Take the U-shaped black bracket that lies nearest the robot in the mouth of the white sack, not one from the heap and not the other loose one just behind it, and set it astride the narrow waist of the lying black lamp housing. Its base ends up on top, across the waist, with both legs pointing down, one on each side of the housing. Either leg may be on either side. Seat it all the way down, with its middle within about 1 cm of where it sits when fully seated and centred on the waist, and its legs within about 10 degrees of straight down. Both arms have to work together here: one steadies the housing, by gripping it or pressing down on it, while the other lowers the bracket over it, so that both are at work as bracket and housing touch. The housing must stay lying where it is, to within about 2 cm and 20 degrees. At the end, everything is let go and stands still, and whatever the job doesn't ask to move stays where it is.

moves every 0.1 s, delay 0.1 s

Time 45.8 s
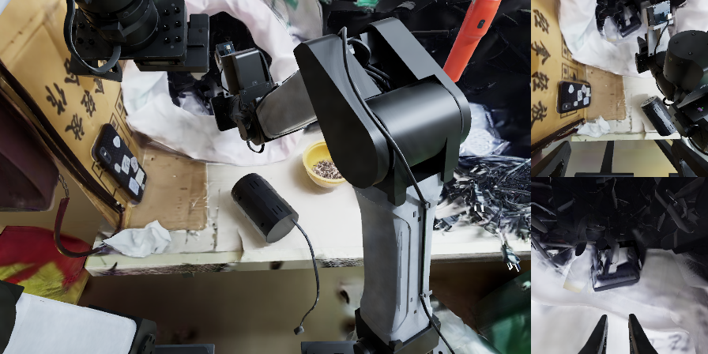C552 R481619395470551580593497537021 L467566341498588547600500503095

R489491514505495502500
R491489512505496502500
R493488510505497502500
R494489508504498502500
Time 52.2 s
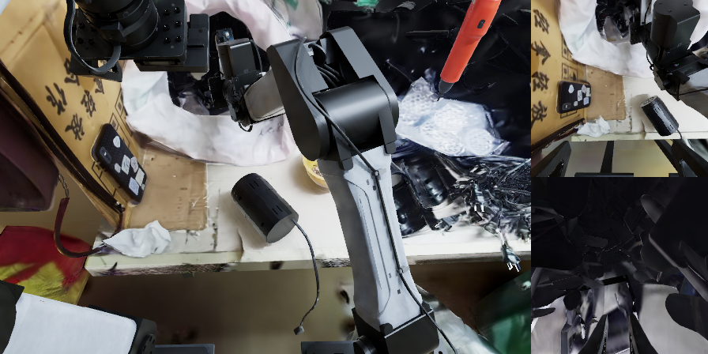C552 R478623418473544586595500530021 L467566341498588547600500503095

R496511502494497497500
R495511502494497497500
R495511502494496497500
R496511502494496497500
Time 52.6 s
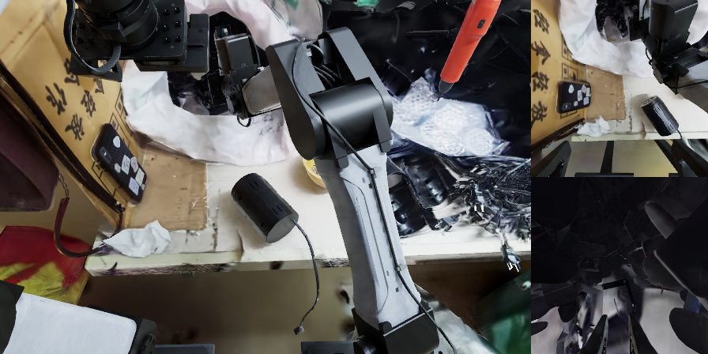C552 R477623421473546585595500530021 L467566341498588547600500503095

R496511502494496497500
R496512502494496497500
R495512502495496497500
R495513501495495497500
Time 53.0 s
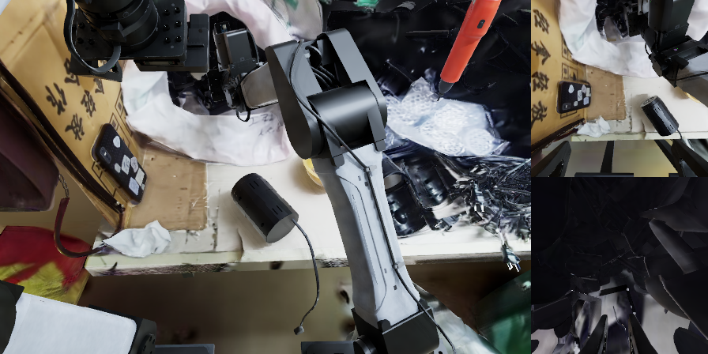C552 R476623424473547584595500531021 L467566341498588547600500503095

R495513501496495496500
R496513502496495496500
R495512502496495497500
R495512501496495497500
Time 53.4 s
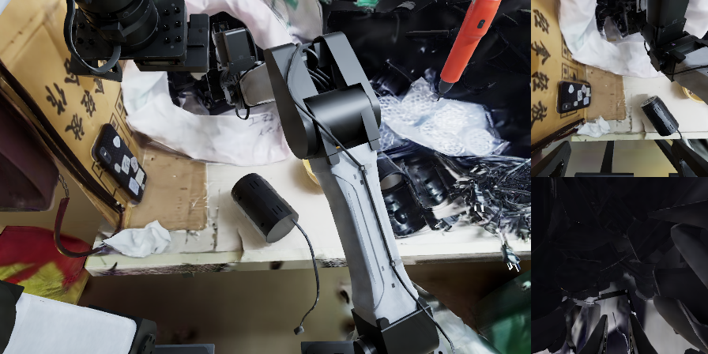C552 R476625426473548583595498532021 L467566341498588547600500503095

R496512500497494497500
R496513500497493497500
R496514501498493497500
R495513502498493497500
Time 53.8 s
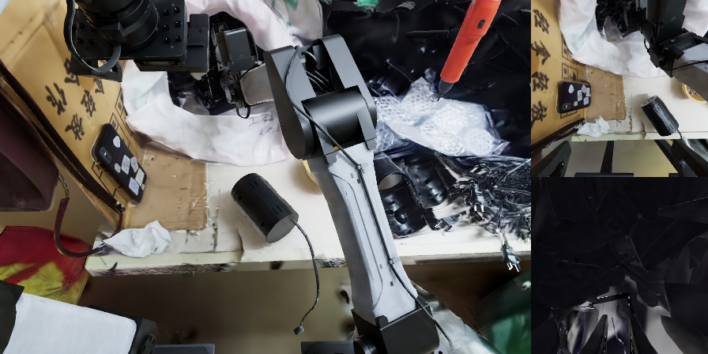C552 R475627428471549582594498535021 L467566341498588547600500503095

R494511500498493497500
R494510500498493497500
R494510500498493497500
R494512501498492497500
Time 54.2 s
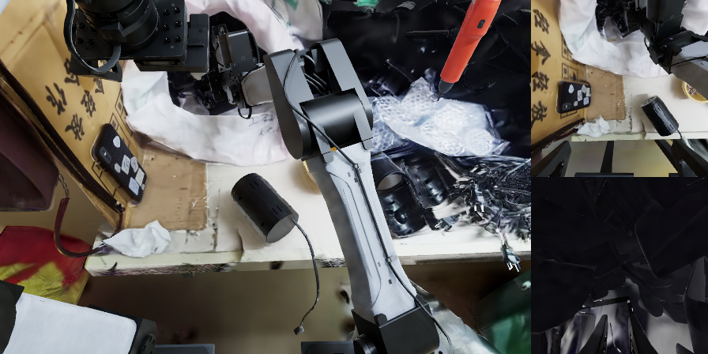C552 R475628430469548582593496537021 L467566341498588547600500503095

R495514500498492497500
R496513498498493497500
R496510496497495498500
R495506495498496498500
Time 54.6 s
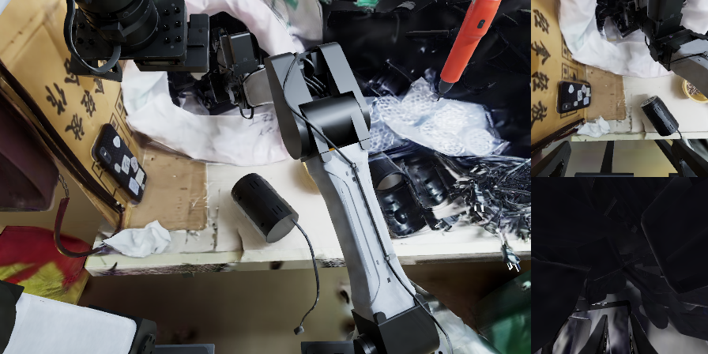C552 R475630431467549581591495540021 L467566341498588547600500503095

R494504495498496499500
R495505495498496499500
R496505496498496499500
R496505496498497499500
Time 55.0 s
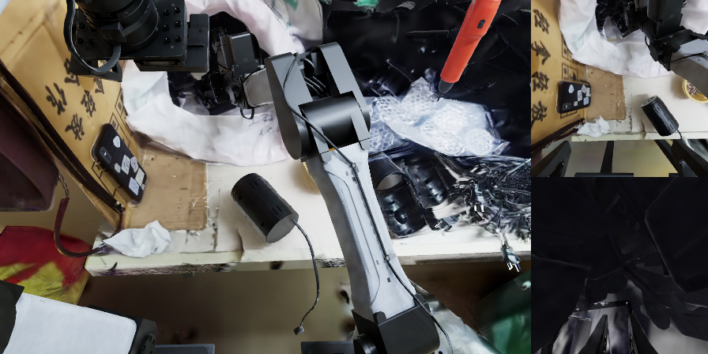C552 R474630431466549580591495542021 L467566341498588547600500503095

R497504496498498499500
R498503498
R500502499
hold
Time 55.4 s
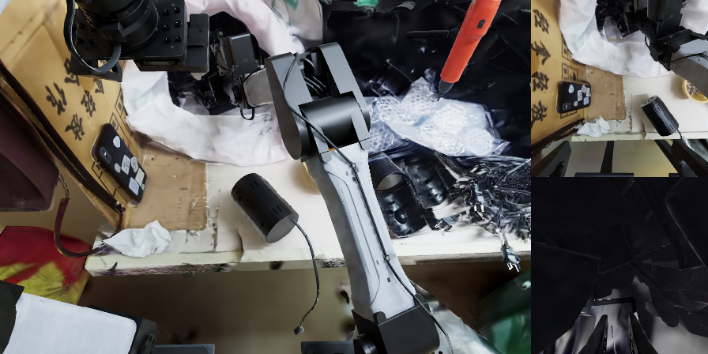C552 R474631430465551579590495543021 L467566341498588547600500503095

hold
hold
R499502501498500499500
R498505501496499498500
R498508500494499497500
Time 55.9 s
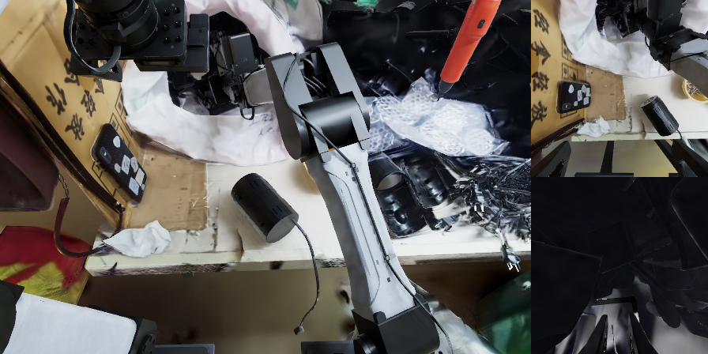C552 R474631431465552578590495543021 L467566341498588547600500503095

R499511499493499496500
R499514497491498496500
R500516497491498496500
R500514496493499497500
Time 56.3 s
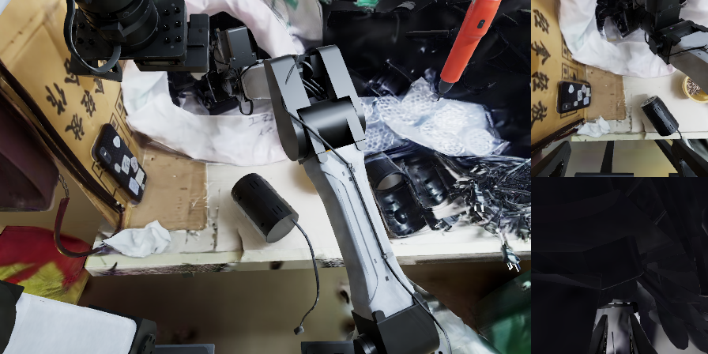C552 R473633431466557575589495545021 L467566341498588547600500503095

R501511495495499498500
R501508496496500498500
R501506497
R501506497
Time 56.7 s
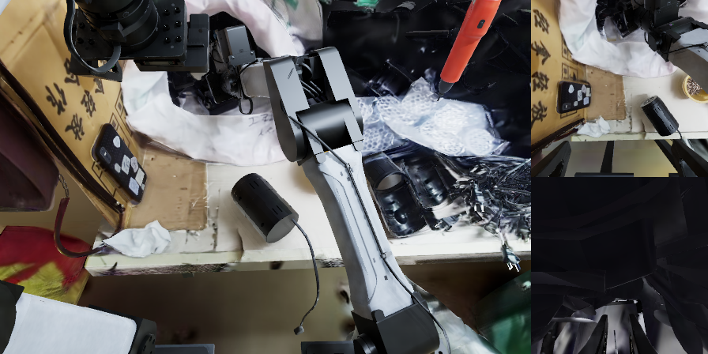C552 R473634431466560573589495546021 L467566341498588547600500503095

R502506498
R502506498
R501506498
R501505498
R502505498
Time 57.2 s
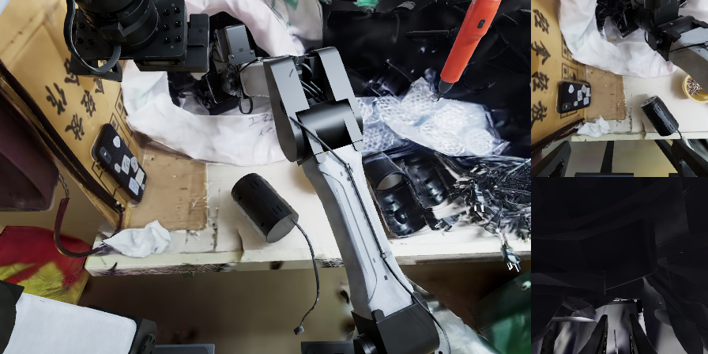C552 R473634431466560572589495546021 L467566341498588547600500503095

R502505498
R502505498
R501505498
R501505498
R501505498
R501505498
R501505498
R501505498
R501504498
R501504498
R501504498
R501504498
R501504498
R501504498
R501504499
R501503498499500500490
R501503497498500500490
R500500497499500500494
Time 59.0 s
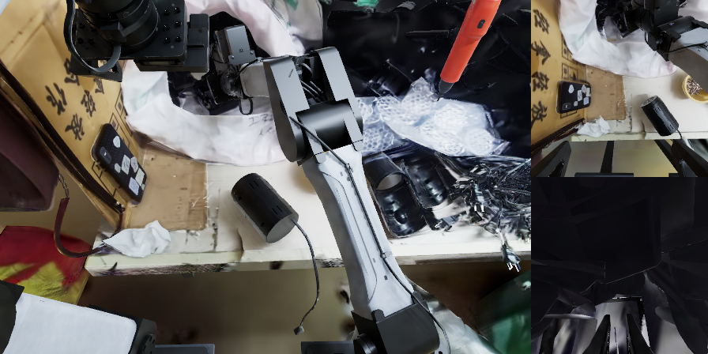C552 R473637429467563570589495546011 L467566341498588547600500503095

R498491500
R499492500
R500492501
R500492500
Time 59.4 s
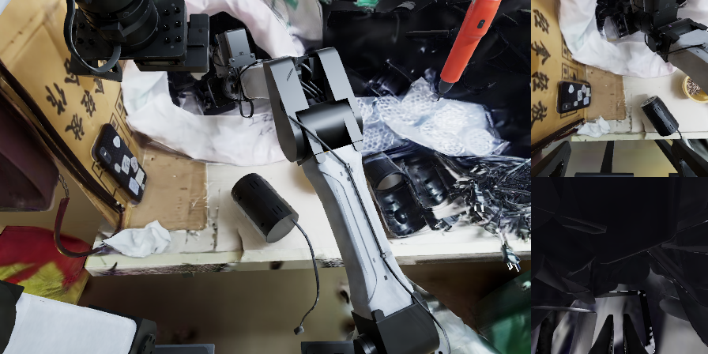C552 R473637429466562571589495546011 L467566341498588547600500503095

R500492500
R500492500
R500492500
R500492500
R500492500
R500492500
R500492500
R500492500
R500493500
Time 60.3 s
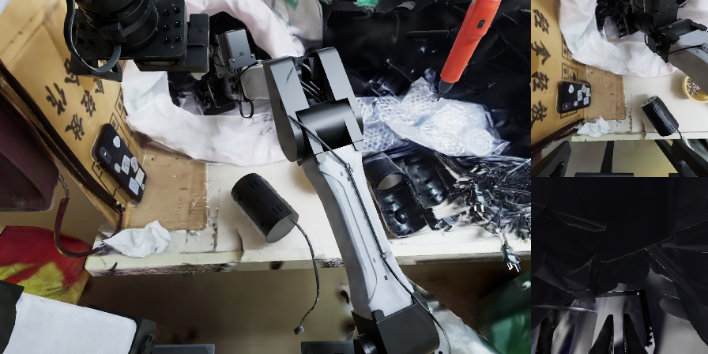C552 R473637429466562571589495546011 L467566341498588547600500503095

R500493501
R499493502
R499493502
R499493503
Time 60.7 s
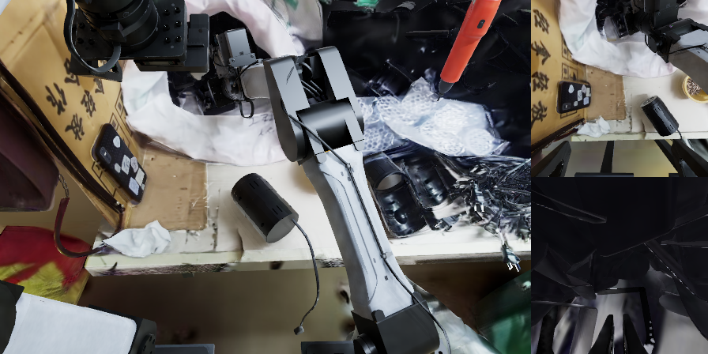C552 R474637429467563570589496546011 L467566341498588547600500503095

R499493503501500500495
R499493503501500500495
R499493503502500500495
R499493504502500500495
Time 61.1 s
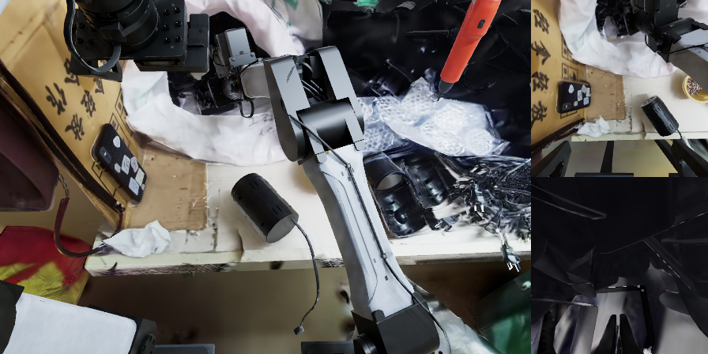C552 R474637428467564570589496546005 L467566341498588547600500503095

R498493504
R498494504
R498494504503499500507
R498494504503499501500
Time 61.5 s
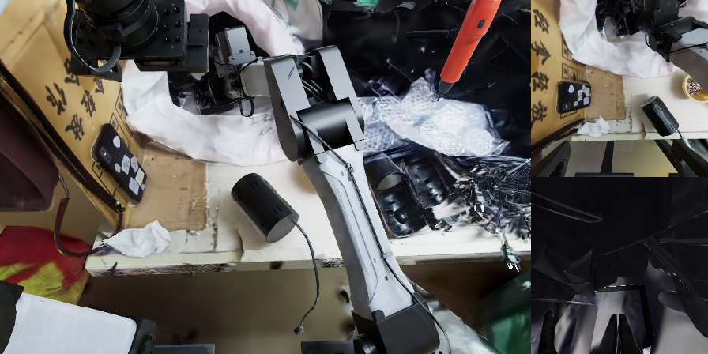C552 R474637428467564569589496546004 L467566341498588547600500503095

R498494504503499501500
R498494504503499501500
R498495504503500501500
R498495504
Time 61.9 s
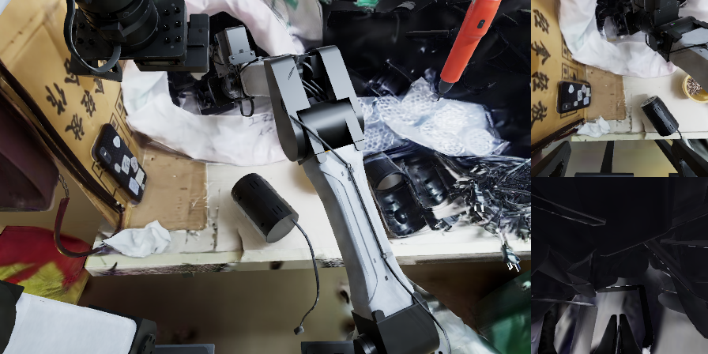C552 R474636428467564569589495546004 L467566341498588547600500503095

R498495504
R498496503
R498497502
R499498501
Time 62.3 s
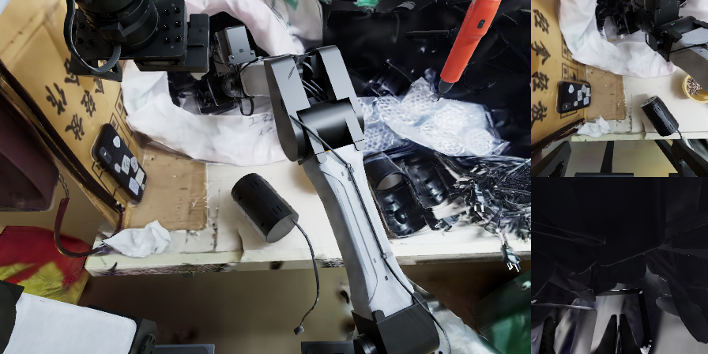C552 R474635429467563571589495546004 L467566341498588547600500503095

hold
hold
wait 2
R500496498503500501490
R501490497506501503495
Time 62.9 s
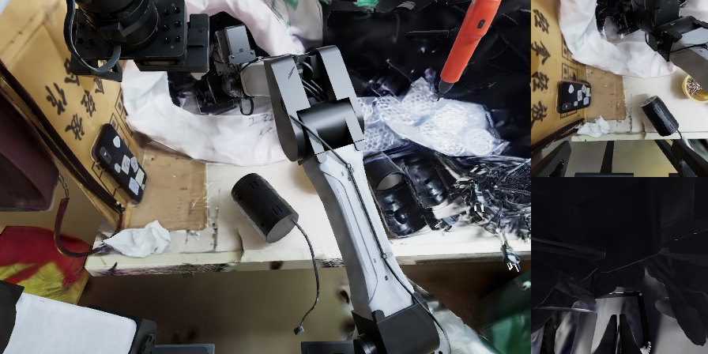C552 R473635430467561571589495546004 L467566341498588547600500503095

R503486495508503505496
R503478494510505507496
R503475495509510510496
R501473496507514513496
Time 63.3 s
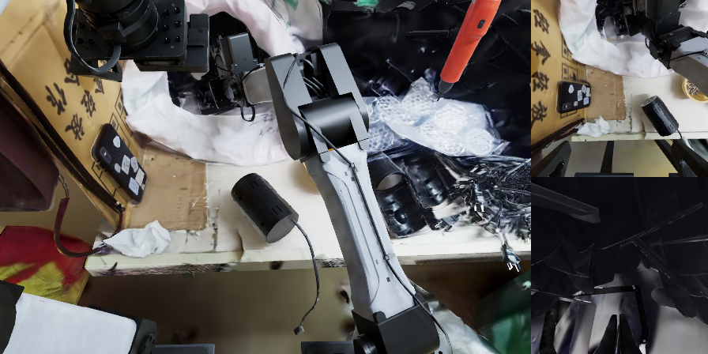C552 R475635428467556576591496542004 L467566341498588547600500503095

R500473497505517515496
R500474497504518516496
R502478498503514512496
R504483498502509508496
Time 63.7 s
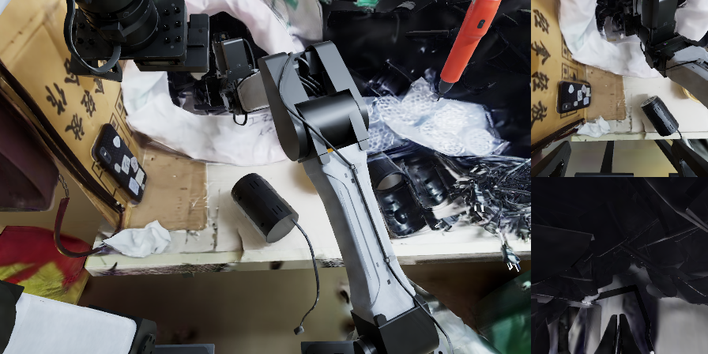C552 R474631427473550582596506528004 L467566341498588547600500503095

R505486499501505505496
R505488498501503503496
R505489498501502502496
R504489498
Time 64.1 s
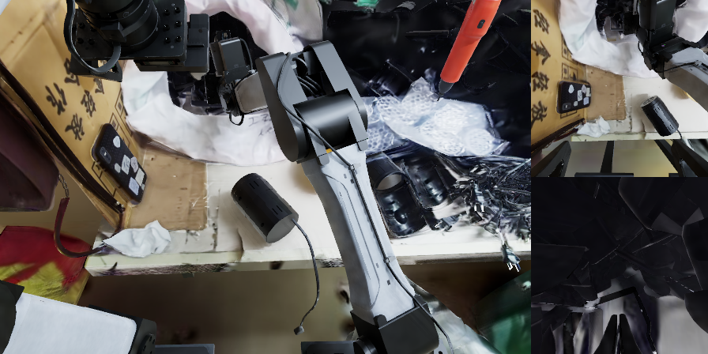C552 R474630427474549583596509525004 L467566341498588547600500503095

R503489499
R502492500
R502498500
R502503499
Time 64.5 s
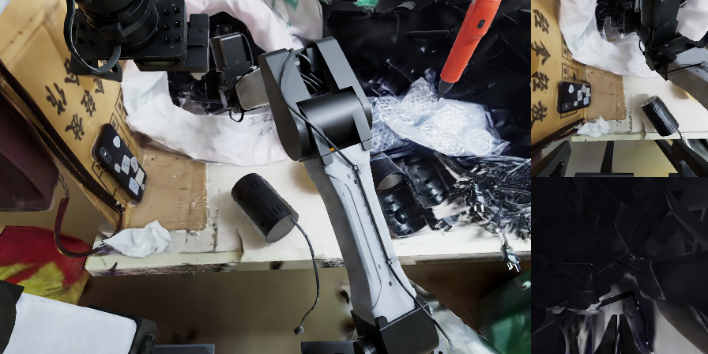C552 R474626427474546585597510524004 L467566341498588547600500503095

R501505499
R500504499
R500503500
R500502500
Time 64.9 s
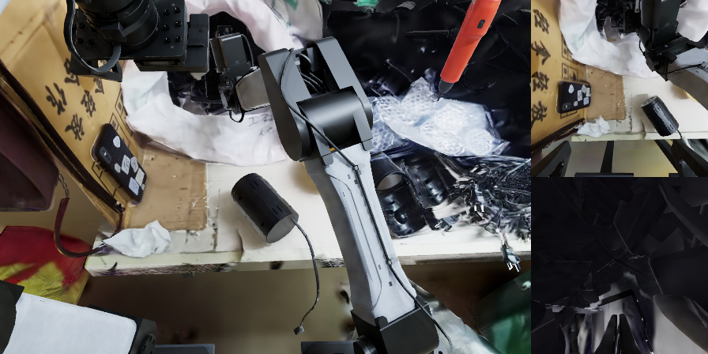C552 R475627427474547584597510524004 L467566341498588547600500503095

R500502500
R500502500
R500502500
R500502500
R500502500
R500502500
R500502500
R500502500
hold
R500502500
hold
R500500499501505502496 L500500500500500500460
R500499498502509505496 L500500500500500500460
R502496496505514509496 L500500500500500500470
R500494494507517511496 L500500500500500500490
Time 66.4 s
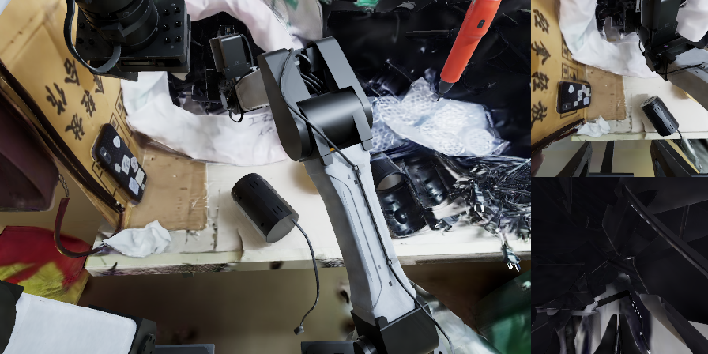C552 R476627427479546586598512518004 L467566341498588547600500503051

R499487491513518510496 L500500500500500500495
R501476492518517508496
R505469490523514505496
R508462490527512502496
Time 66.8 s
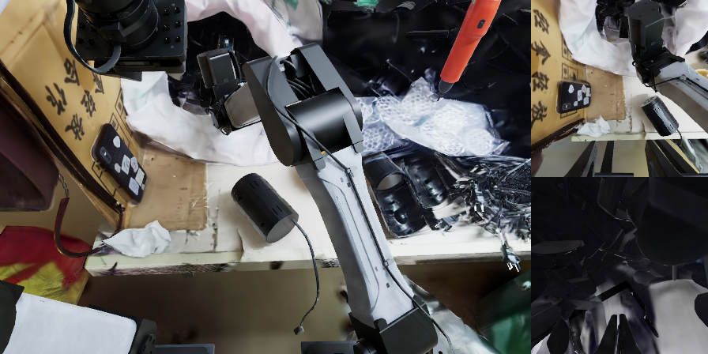C552 R475627423490535593599515505004 L467566341498588547600500503046

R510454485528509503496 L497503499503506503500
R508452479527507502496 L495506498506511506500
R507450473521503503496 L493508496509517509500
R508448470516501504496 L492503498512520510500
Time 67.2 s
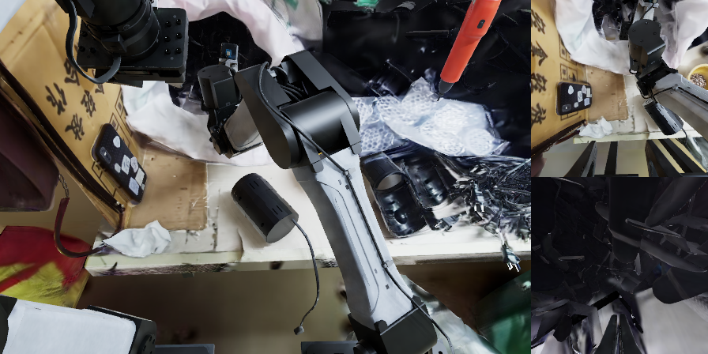C552 R479621417497515599599515501004 L466570340499588548600504496046

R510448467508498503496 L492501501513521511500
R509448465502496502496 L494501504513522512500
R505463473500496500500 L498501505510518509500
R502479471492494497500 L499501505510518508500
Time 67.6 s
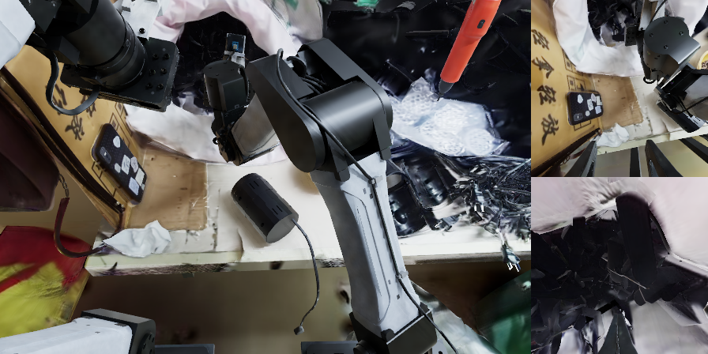C552 R484603407496508600598518502000 L462572338499583556596516479046

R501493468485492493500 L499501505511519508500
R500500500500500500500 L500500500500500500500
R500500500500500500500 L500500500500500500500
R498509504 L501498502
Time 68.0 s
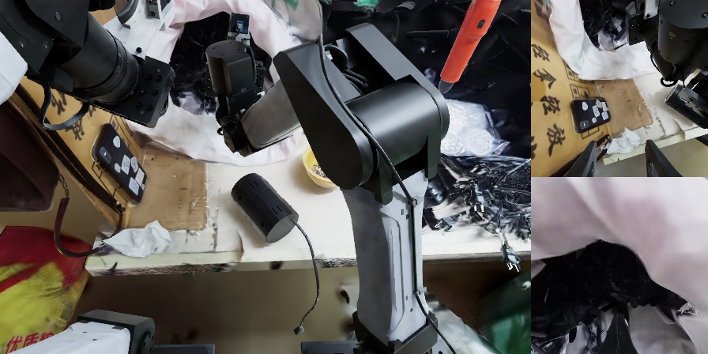C552 R484597404494509599598517505000 L462573338500581559594520472046

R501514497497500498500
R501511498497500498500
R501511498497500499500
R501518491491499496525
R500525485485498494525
